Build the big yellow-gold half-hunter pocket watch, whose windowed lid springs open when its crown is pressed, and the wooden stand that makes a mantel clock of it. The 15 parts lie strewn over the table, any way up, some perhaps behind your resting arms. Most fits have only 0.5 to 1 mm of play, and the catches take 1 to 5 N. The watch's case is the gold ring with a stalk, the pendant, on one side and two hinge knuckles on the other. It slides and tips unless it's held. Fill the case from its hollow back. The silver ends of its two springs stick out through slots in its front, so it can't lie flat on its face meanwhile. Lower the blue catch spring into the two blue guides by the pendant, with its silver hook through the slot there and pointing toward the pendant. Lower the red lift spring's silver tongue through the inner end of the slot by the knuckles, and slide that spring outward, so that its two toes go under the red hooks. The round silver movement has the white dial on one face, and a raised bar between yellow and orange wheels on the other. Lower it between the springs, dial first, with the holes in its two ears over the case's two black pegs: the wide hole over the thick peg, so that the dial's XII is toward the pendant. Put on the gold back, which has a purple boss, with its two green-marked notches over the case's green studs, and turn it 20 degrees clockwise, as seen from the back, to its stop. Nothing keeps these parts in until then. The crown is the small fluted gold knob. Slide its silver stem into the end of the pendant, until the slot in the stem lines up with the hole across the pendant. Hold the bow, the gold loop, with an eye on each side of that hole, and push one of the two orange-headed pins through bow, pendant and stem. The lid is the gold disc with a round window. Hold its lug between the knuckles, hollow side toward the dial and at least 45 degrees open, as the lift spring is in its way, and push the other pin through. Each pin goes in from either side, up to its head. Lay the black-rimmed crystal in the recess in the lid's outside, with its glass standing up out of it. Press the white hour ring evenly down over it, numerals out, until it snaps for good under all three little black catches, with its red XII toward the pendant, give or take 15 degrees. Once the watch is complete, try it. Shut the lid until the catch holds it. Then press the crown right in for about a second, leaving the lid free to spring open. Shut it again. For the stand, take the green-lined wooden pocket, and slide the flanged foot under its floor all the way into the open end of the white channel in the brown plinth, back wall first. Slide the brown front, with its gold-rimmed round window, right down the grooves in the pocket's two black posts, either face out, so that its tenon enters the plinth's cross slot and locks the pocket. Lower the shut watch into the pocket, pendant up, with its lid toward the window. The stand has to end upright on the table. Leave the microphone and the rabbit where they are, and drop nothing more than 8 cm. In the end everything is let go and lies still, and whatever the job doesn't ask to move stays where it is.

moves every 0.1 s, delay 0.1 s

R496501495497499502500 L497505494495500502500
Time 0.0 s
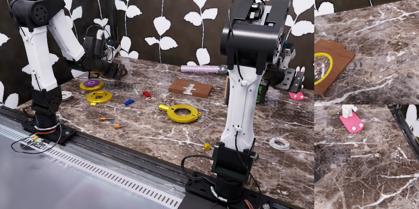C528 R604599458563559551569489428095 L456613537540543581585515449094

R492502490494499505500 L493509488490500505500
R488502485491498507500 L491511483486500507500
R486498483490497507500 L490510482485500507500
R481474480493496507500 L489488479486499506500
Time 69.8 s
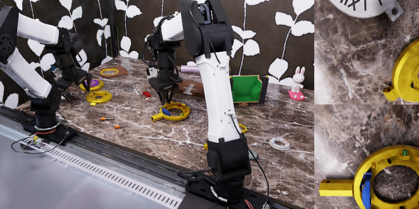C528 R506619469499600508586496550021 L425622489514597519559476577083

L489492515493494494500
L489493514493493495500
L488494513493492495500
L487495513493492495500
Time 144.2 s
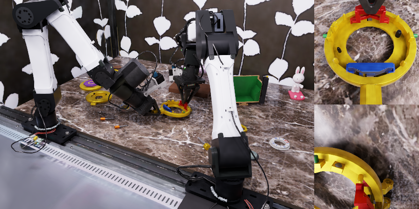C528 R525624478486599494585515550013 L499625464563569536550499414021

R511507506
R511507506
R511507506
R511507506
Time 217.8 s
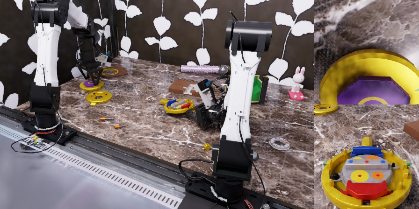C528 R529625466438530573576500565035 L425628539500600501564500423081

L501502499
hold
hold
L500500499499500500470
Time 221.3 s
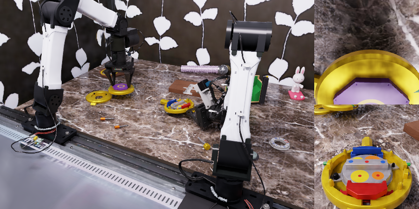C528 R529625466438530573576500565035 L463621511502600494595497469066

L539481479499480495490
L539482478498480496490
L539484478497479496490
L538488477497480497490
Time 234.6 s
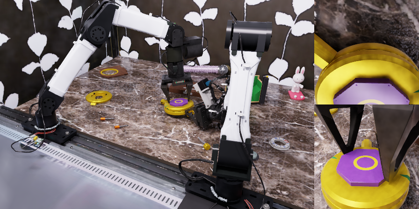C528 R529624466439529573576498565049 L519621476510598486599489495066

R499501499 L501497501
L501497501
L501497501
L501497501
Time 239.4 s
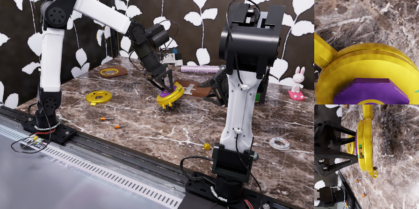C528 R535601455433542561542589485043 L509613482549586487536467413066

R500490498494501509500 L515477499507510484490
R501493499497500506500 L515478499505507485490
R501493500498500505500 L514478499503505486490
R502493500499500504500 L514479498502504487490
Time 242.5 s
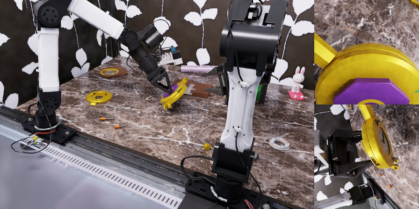C528 R537593456428539557518591462043 L511611480563576485503479402066

R497486493478506523500 L509469502520518478490
R496485493478506523500 L508471501521518479490
R496484493478505522500 L507473500521518479490
R497484494477505522500 L507473499521518479490
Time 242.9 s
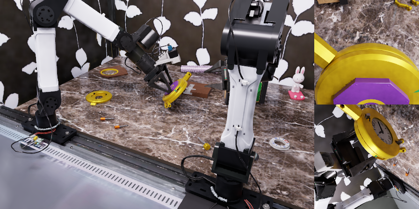C528 R538589455424535555499584445043 L512609480571569486485496401066

R498484495477505523500 L507472499521518479490
R497485494477506523500 L508470500522517478490
R497485493477506523500 L509469500523516478490
R498487495483504517500 L509468499523516478490
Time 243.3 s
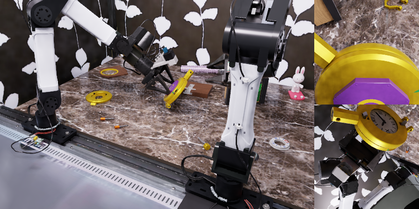C528 R538585455421532553482571432043 L512608480577562485469515406066

R500489498489503512500 L511468498523516478490
R499493498493501508500 L512468497524515478490
R498495497495501506500 L513468496524515478490
R497496497496500505500 L513469494525514478490
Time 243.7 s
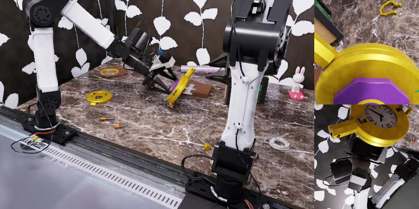C528 R539583455421529553474563426043 L514606479582554484460536416066

R497497497497500505500 L514469494525514478490
R497497497497500504500 L514470493525514478490
R498497498498500504500 L515471491525514478490
R498497498498500503500 L516473491525513479490
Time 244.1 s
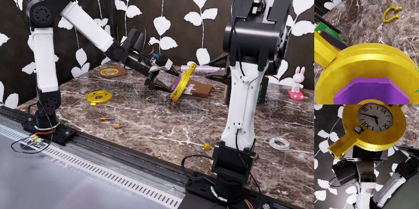C528 R539582455420529553473561426043 L516603478588545485457559431066

R499498499 L515477491525512480490
L515480491524512481490
L513482492524511481490
L513482492525510481490
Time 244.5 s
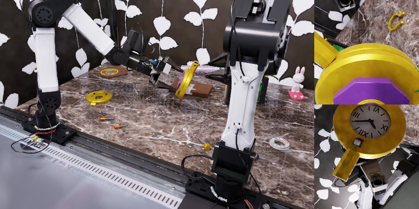C528 R538582454419528552471559425043 L520600476592536483460578451066

L512481492524509481490
L510481493519507484490
L509483494516506485490
L509486494514506487490
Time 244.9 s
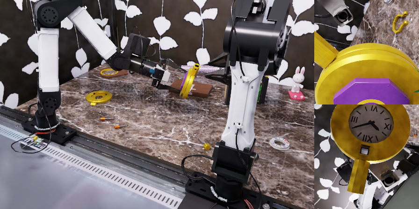C528 R538582454419528552471559425043 L522599474594529481466589470066

L509489494514506488490
L508491493513506489490
L506489495509504491490
L505486497506502492490
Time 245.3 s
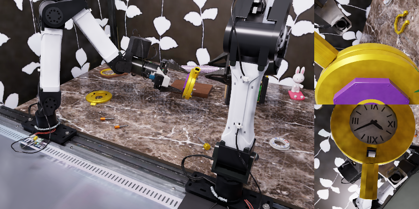C528 R538582454419528552471559425043 L524600472594526479470594482066

L504485498504501493490
L503486498503501493490
L503487499503501494490
L503487499502501494490
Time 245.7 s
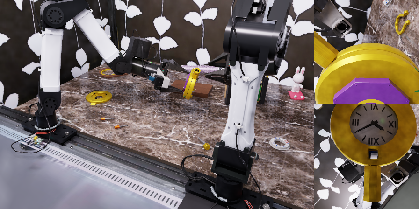C528 R538582454419528552471559425043 L525599472594525478472595485066

L502489499501500495490
L502492499501500496490
L501495499
hold
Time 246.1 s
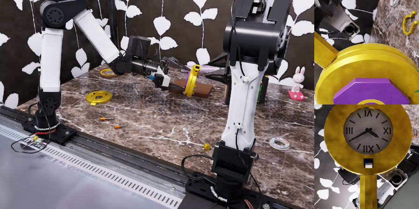C528 R538582454419528552471559425043 L525596472595521478476596488066

hold
L499502501
L499502501
hold
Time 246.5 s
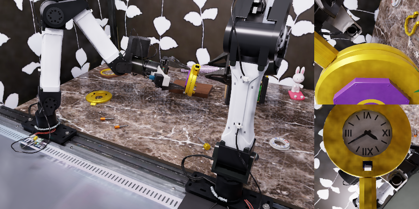C528 R538582454419528552471559425043 L525596471595520478477597488066

hold
R501500509501503499500
R501499517502505498500
R493501515502505498500
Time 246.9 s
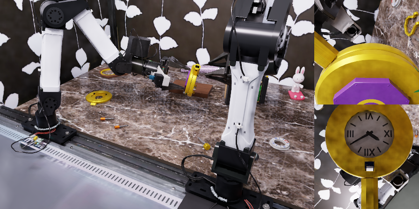C528 R539582456420527554470559425043 L525596471595520478477596487066

R483503508501503498500
R483502503
R485501502
R488504501
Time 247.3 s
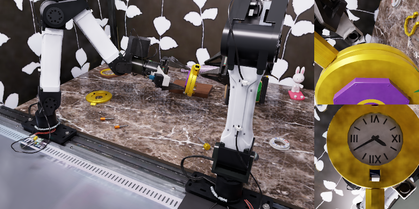C528 R536582458421526556468560426043 L525596471595520478477596487066

R489505498
R490504499
R492503502500500497500
R490504502
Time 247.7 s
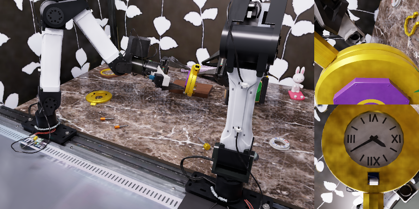C528 R533583459422527556467559426043 L525596471595520478477596487066

R490505502
R490506502
R490507502
R489508501
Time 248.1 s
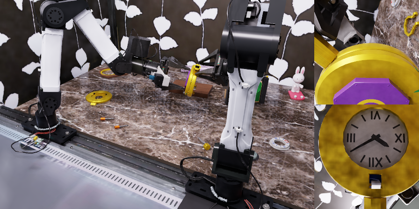C528 R531583460421527555468559426043 L525596471595520478477596487066

R492506500
R495504500
R497503499
R496503498
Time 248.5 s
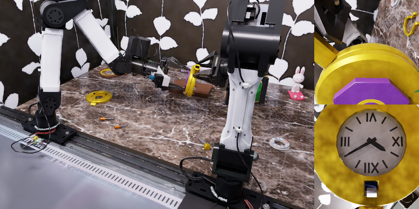C528 R530584460421527555468559425043 L525596471595520478476596487066

R496503498
R496503497
R497501498
hold
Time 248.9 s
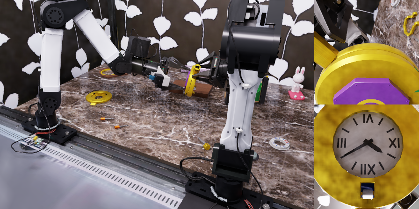C528 R529585460422528555469559426043 L525596471595520478476596487066

hold
hold
hold
R499501499500499501466
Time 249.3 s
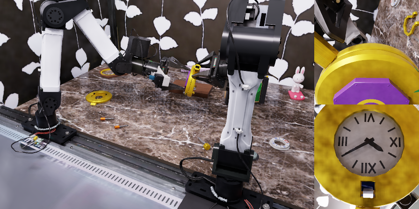C528 R529585460422529556469560426043 L525596471595520478476596487066

R499500500500499501466
R499500500500499501483
R500500500500499501489
R500500500500499501489
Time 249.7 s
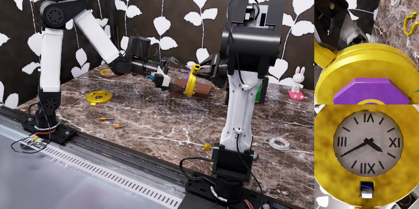C528 R529585460422529556469560426021 L525597471595521478476596487066

R500500500500499501489
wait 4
L500499500500500500514
L500498500500500500514
L500498500500500499511
R500495500
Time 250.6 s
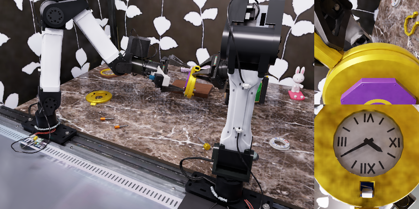C528 R529586460422529555469558425021 L525596471595520478477596487079

R500495500
R500495500
R500495500
R500495500
R499495500
R499496500
R500496500
R500496500
R500496500
R499496500
R499497500
R500497500
R500498500 L500502499
